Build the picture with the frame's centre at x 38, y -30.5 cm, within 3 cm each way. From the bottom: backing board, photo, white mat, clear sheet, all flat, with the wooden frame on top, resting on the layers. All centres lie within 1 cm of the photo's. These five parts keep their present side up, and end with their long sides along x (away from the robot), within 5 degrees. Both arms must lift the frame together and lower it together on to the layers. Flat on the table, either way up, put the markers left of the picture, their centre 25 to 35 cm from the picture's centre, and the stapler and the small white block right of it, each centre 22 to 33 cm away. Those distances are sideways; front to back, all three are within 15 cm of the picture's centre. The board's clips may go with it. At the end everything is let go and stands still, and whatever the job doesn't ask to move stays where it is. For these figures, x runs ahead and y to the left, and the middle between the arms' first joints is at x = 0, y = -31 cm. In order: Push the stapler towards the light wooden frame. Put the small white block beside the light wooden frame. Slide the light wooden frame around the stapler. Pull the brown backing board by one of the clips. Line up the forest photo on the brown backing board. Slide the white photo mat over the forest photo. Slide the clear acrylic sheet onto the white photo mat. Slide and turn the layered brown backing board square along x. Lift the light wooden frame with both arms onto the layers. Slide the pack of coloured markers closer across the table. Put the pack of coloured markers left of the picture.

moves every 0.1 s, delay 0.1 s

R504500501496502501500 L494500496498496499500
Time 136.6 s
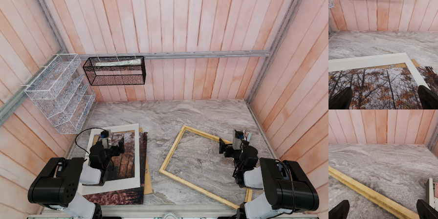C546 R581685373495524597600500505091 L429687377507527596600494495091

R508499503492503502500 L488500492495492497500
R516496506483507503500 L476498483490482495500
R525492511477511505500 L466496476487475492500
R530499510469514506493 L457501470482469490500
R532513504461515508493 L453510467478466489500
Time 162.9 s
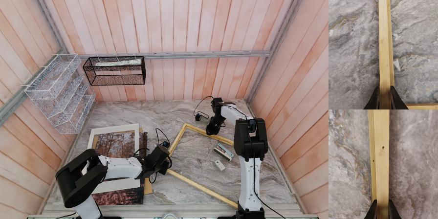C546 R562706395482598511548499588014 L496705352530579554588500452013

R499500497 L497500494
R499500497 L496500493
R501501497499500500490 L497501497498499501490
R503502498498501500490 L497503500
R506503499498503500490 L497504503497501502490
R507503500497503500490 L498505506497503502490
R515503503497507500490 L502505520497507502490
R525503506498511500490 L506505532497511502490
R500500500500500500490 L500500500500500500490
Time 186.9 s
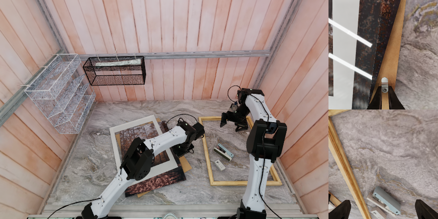C546 R585686389477597503596523483087 L517707364488598518584501554008

L510513493507500507500
L512512493506500507500
L510513493505500506500
L509513493503500504500
L505514494501500503500
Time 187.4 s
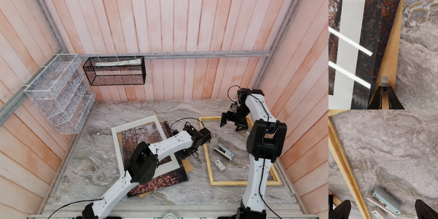C546 R585686389477597503596523483087 L520707363482594528584501554008

L504514495
L504514495
L500500500500500500500
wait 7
L501501500500500500514
L501501500500500500508
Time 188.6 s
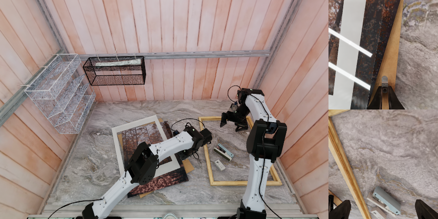C546 R585686389477597503596523483087 L520707363481594529584501554009

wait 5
L499500499
hold
L499494499
L499488499
L497476497499501500500
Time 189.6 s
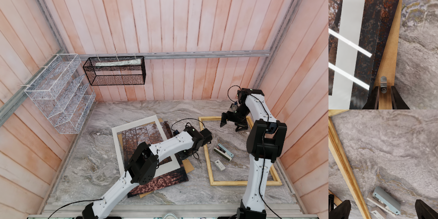C546 R585686389477597503596523483087 L520707363481594529584500554016

L495464495499501498500
L483460485497504496510
L474455477496506493510
R490504501501499500500 L464455469496508488516
R480508502502497500500 L468458470499509482511
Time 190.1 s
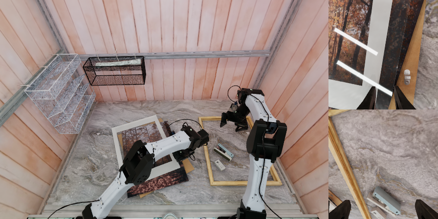C546 R585686389477597503596523483087 L512702356478595523586508551027

R455511505505494500500 L467471471499510481516
R432509507508491500500 L469481473499510481510
R417501512512490501500 L470487472498511481515
R413490517516490501500 L470487470498511481511
R416484519517492502500 L470485470498511481516
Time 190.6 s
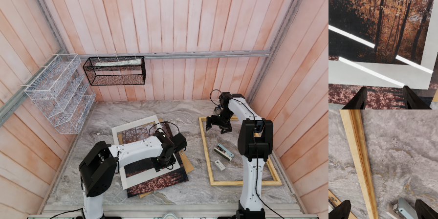C546 R567693390477597501597523493087 L493696342490598518590501543049

R418485519517493502500 L469485469498511481511
R418486519516493502500 L468487468497512482515
R418488523516493501500 L466489466497512483510
R417494524515494501500 L466491465497512484516
R419504521513494500500 L465493463496512485511
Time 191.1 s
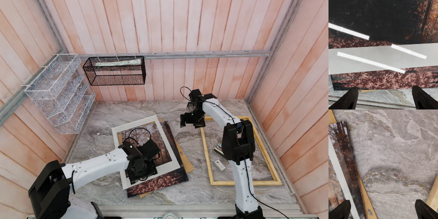C546 R530689395473595514596526513087 L474694327507599511593490535074

R430514517510496499500 L469501467497511487508
R438520517509497499500 L473510469497510490500
R462519515506500499500 L484512477498509493500
R481517512505502499500 L494510486499507495500
R496508508503503499500 L502502496501505495500
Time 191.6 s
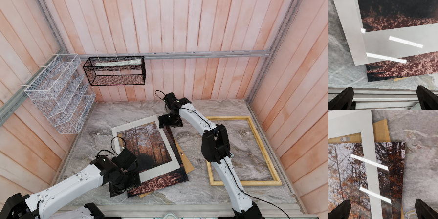C546 R500695401470593520593525526087 L458696315518598505594482529087

R500500509504503499500 L505498501502503495500
R501499509504503499500 L506496503503502494500
R500499509504502500500 L506495503503501494500
R501499509504502500500 L505496503503501495500
R500499508504501500500 L505496503503501495500
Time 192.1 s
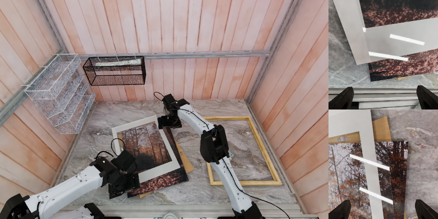C546 R499697401471593520594524525087 L457698313518598503595482526087

R500499508504501500500 L505496503503501495500
R500499508504501500500 L505496503503501495500
R500499508504501500500 L505496503503501495500
R500499508504501500500 L505496503503501495500
R500499508504501500500 L505496503502501495500
R500499507504501500500 L505496503502501496500
R501500506503501499500 L504497502501501497500
R501500504 L503498501
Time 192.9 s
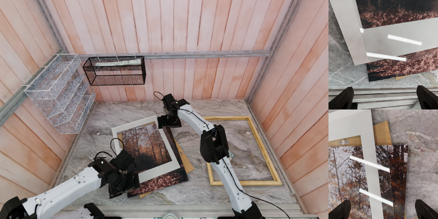C546 R498697402471593522594524525087 L458697314521598505594479525087

R501499503 L503498501
R500499503 L503498502
R500499502 L502498502
R500499502 L502498502
R500499502 L502498502
R501499503 L502498501
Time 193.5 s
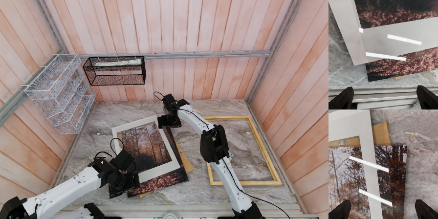C546 R498697402471593523594523525087 L458697314521598504594478525087

R501499503 L503498501
R500499502 L502498501
R500499502 L502498501
R500499502 L502498501
R500499502 L502498501
R500503502 L502503501
R499509503502501501500 L502509502
R499519502 L502518501
R500524501 L502524501
R498514503503501501500 L503523501
R498509504503501501500 L504519502500500500500
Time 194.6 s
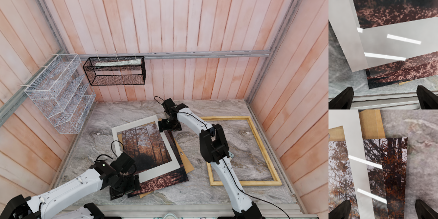C546 R499705401472594522594522524087 L458703313522598504594478525087

R500514500500500500500 L504514503
R502520497498500499500 L503513503
R503523494496500498500 L503512502
R502526491495500498500 L504512502
R497527488494499498500 L509509504
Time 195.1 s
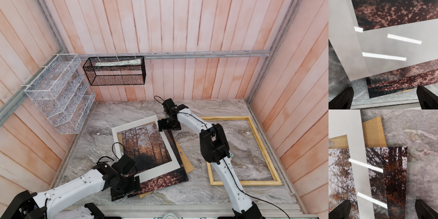C546 R498705403471592525594523525087 L458706313522598504594478525087

R492526486494499499500 L513506506502500498500
R489525488495499499500 L519501509503500495500
R485524489496498500500 L524498512504500493500
R484525491498496501500 L528495512504498492500
R484525494499494501500 L530494512504497491500
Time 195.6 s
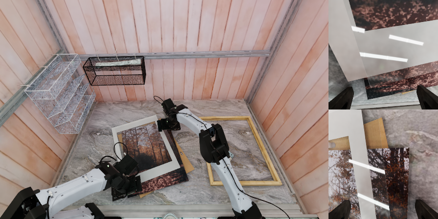C546 R498705404471592526594522524087 L458706313519598504595481525087

R485527495499493501500 L531492511503494492500
R487526496499492501500 L529492510502492494500
R488527496499491501500 L527495509501491495500
R489526496499490501500 L526497510502490496500
R489527495499490501500 L525498511502490497500
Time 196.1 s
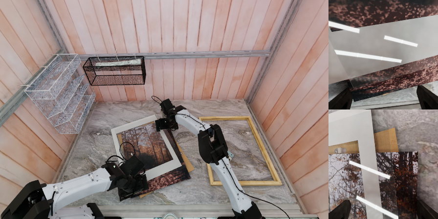C546 R494705406468590530593523530087 L467705314524597506592476530087

R490527495499490501500 L525496510502490497500
R490527495499490501500 L525497511502490497500
R491527494499490501500 L525499511502490496500
R494528493498491500500 L525501510502490497500
R497528492497492499500 L524502509502491497500
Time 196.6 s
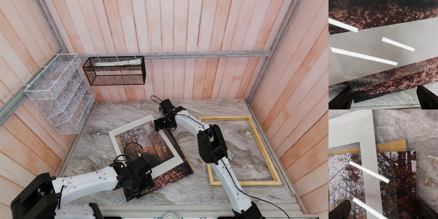C546 R491705408463587533589523538087 L473705316523597509589476538087

R500527490496493499500 L522502508502493496500
R503527489494494498500 L521499506502494496500
R506527489493495497500 L520498505501495496500
R509526487492496496500 L522497504501495496500
R508526486492496497500 L518495504501496496500
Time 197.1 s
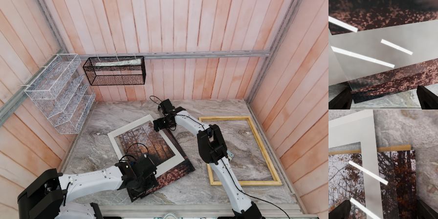C546 R490705409461586534587522543087 L476705316521597511587476544087

R509526486492497497500 L516494504501497496500
R510526487491497496500 L515494504501497496500
R510526487491498496500 L514495505501498496500
R510526487491498497500 L514496505502499496500
R510526487491498497500 L513497505502499497500
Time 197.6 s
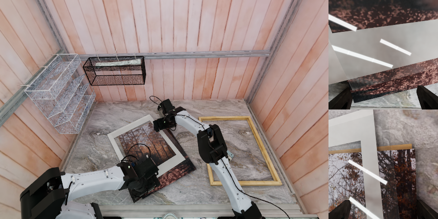C546 R490705408461586533587522545087 L478705316522597511585476546087

R510525487491498497500 L513497505502499497500
R500500500500500500500 L500500500500500500500
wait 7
R503499501 L497499498
R506497503499500500500 L494498496500501501500
R509486501498498500500 L490486497500501502500
R513476499498496499500 L486474498500500504500
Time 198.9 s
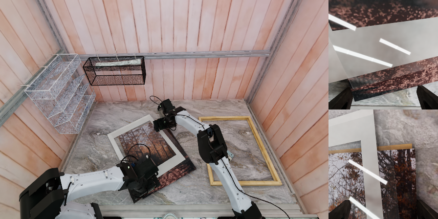C546 R490705408461586533586522545087 L479705315523597510585475546087

R519469487498488495500 L475466514501496507500
R524468473498480491500 L468461533502491509500
R531472456498473488500 L453473552502487512500
R535468447500468488500 L443486559501486515500
R538469443501465488500 L438498562500486517500
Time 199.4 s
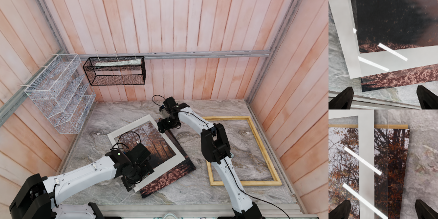C546 R499702401467592522580515558087 L469693327517597515579477556087

R537473446502464489500 L439501563499488517500
R537481446501464488500 L442499566501489516500
R539487445500464487500 L443497569502489516500
R541488445500465486500 L442497569502488516500
R543488445501465486500 L441497569502487516500
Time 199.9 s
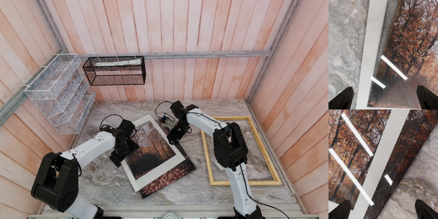C546 R512697379476597508552506585087 L447694355497599516567490574087

R543487445501464485500 L439497568501486516500
R542488444500464485500 L439497567501485517500
R542492445500465485500 L439499565500486516500
R542497443499466485500 L439502562499486516500
R535507450499473488500 L447511549498490513500
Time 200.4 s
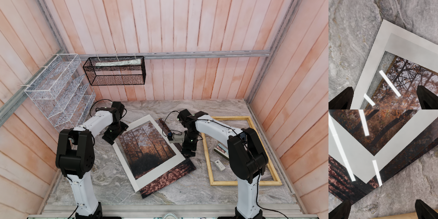C546 R528695360491600502516500599087 L426694386480596518552495585087

R529515459499480491500 L455519537497493510500
R519513474499487494500 L471518517496497508500
R510508487500492497500 L482512508497499506500
R503500495502495500500 L490504502498500505500
R502497495501496500500 L492499503499500505500
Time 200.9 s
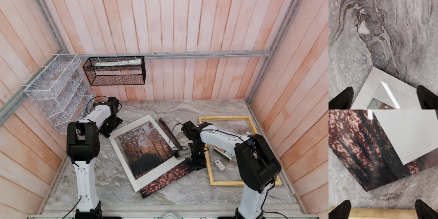C546 R536701348500600499498501600087 L415700398472595515545499589087

R503496492500497499500 L492499503500499505500
R503495493500497499500 L492499503500499505500
R503495492499497499500 L493500502499499504500
R503495491499497499500 L493500502499499504500
R504495491499497499500 L493500502499499504500
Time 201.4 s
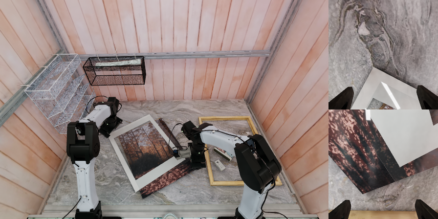C546 R536701349500600501497499600087 L415700398472595515546499589087

R504495491499497499500 L493500502499499504500
R504495491 L493501502499499504500
R504495491 L493501501499499504500
R504495491 L494501500499499504500
R503496492 L494501500499500503500
R503498493 L495501500499500503500
R503500494 L495502500
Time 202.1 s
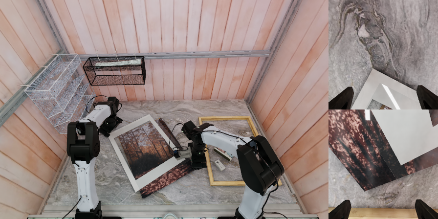C546 R536700348500600502495498600087 L414700399471594515545499589087

R503501495 L495501500
R503501495 L495501500
R503501495 L495501500
R502501495 L495502500
R502501496 L495501500
R502500496 L496502500
R502500496 L496502500
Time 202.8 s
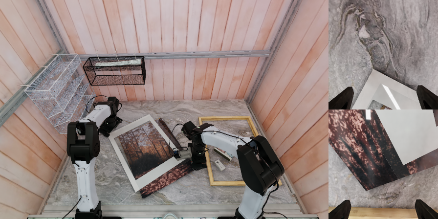C546 R536700347500600501494499600087 L414700399470594515546500589087

R502500496 L496502500
R502500496 L496502500
R502500496 L496502500
R502500497 L497501500
R502500498 L498500500
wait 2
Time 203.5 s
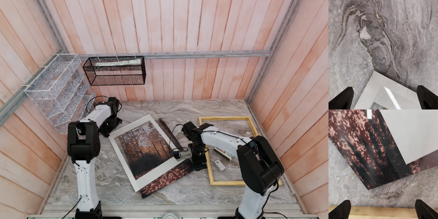C546 R536700347501600500494500600087 L413701399469594515546501589087

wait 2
R500505500 L499504500
R501510500 L499508500
R501516501 L499517500
R499521503 L499525498
R498520505 L500528495497500499500
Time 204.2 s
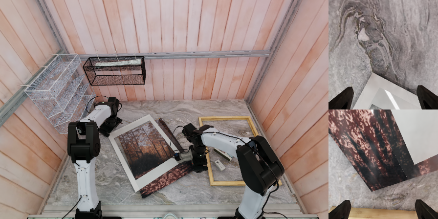C546 R537702345502600498494502600087 L413702400469594516545500589087

R498520506500501501500 L501527493496500499500
R497518506 L502522494497500498500
R497518504 L503519493497500497500
R493516503 L507517492495500493500
R489514505 L511518490492500489500
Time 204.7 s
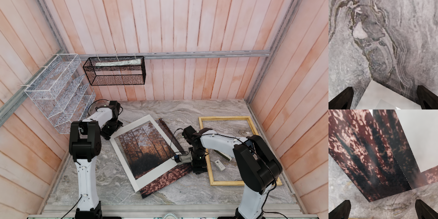C546 R537706345501600499494501600087 L413708399468594514545502589087

R483512507500500502500 L516519489490500484500
R478509509 L521520488488501481500
R477507510501501504500 L525520486487501479500
R478507510501502504500 L528520485486502478500
R483507508500502504500 L530519484486502479500
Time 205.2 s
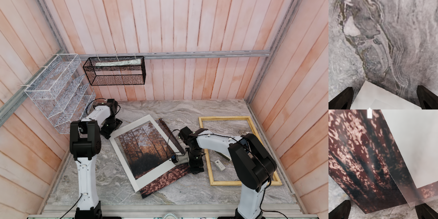C546 R533708346501600500492500600087 L414708400480598509544500590087

R485507507500502504500 L532518482486502480500
R486506507500502504500 L533518481486502481500
R486506506500502504500 L536518481486502482500
R488506505499502503500 L536517481488502485500
R489506505499502503500 L536517480489502487500
